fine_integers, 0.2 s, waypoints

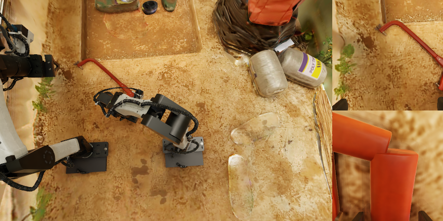R 167 11 21, 11 -9 -99, -52 -86 2, 56. L 279 273 312, 48 -1 -88, -2 -100 0, 94. Camera -36 -118 853, 25 -4 -97, -6 -100 3
16688,1099,2144,29681,-8267,2071,5566,27879,27311,31213,30411,-324,7714,9400

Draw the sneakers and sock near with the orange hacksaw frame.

17074,544,2036,28687,-8960,4885,5594,27873,27307,31221,30408,-325,7717,9400
